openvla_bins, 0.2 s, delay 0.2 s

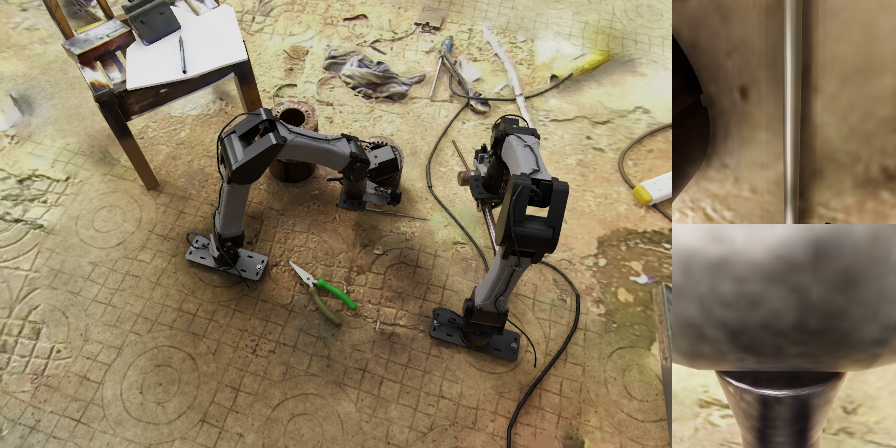R 366 -44 1240, -1 53 85, 99 -9 6, 25. L 49 -56 1315, 3 33 94, -18 93 -32, 29. Camera 1135, 0 -52 -86

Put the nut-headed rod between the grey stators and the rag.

128 128 128 128 128 128 0 128 130 131 128 128 128 83
